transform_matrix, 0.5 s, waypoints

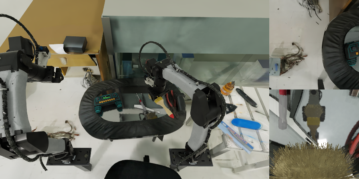R 286 -143 125, -3 -2 -100, 54 -84 0, 48. L 271 355 312, 46 -1 -89, -1 -100 0, 93. Camera -163 -11 872, 56 -1 -83, 0 -100 1
right matrix: 0.842 0.538 -0.030 0.286 0.538 -0.843 -0.019 -0.143 -0.036 -0.001 -0.999 0.125; gripper: 0.048
left matrix: 0.888 -0.008 0.461 0.271 -0.007 -1.000 -0.006 0.355 0.461 0.002 -0.888 0.312; gripper: 0.093

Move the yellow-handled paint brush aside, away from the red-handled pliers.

right matrix: 0.545 0.838 -0.003 0.223 0.838 -0.545 -0.009 -0.091 -0.009 0.002 -1.000 0.071; gripper: 0.043
